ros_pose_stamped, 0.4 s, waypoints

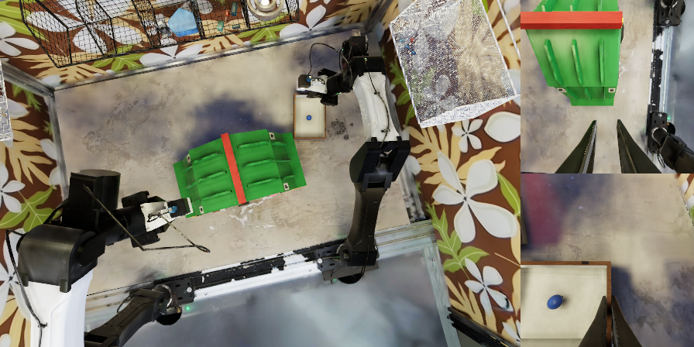R 534 -303 42, 17 53 -83, 97 -22 6, 5. L 252 137 283, 3 -42 -90, -100 -6 -1, 27. Camera 248 -70 867, 8 -2 -100, -21 -98 0
right_pose: {position: {x: 0.5336, y: -0.3027, z: 0.0417}, orientation: {x: -0.741, y: -0.605, z: -0.244, w: 0.156}}
right_gripper: {position: 0.0049}
left_pose: {position: {x: 0.2523, y: 0.1370, z: 0.2829}, orientation: {x: 0.709, y: -0.671, z: 0.162, w: 0.147}}
left_gripper: {position: 0.0274}

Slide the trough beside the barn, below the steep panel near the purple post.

right_pose: {position: {x: 0.4781, y: -0.2893, z: 0.0448}, orientation: {x: -0.660, y: -0.690, z: -0.213, w: 0.209}}
right_gripper: {position: 0.0000}
left_pose: {position: {x: 0.2517, y: 0.1370, z: 0.2829}, orientation: {x: 0.710, y: -0.670, z: 0.161, w: 0.146}}
left_gripper: {position: 0.0281}
